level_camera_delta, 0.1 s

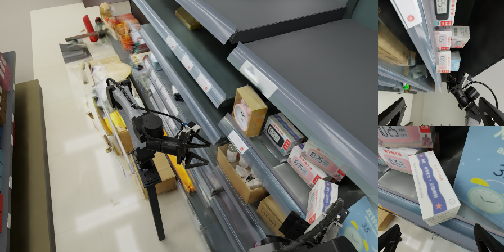R 308 609 229, 58 51 64, 73 2 -68, 93. L 53 640 479, 96 1 -27, 1 -100 -1, 93. Camera 823, 0 73 68, 100 0 0

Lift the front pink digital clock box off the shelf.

R505504512493496504500 L500500500500500500500
